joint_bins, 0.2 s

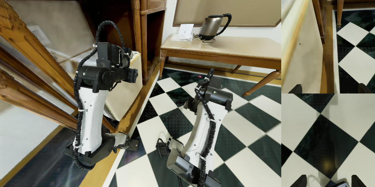R joints -27 64 83 -84 -1 0, 196 -262 280, 38 -18 -91, -43 -90 -1, 56. L joints -9 73 117 -75 4 6, 283 111 464, 83 -20 -52, -27 -96 -5, 71. Camera -91 -4 722, 65 12 -75, 12 -99 -6

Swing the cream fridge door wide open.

128 128 128 128 128 128 149 142 136 146 131 128 133 191
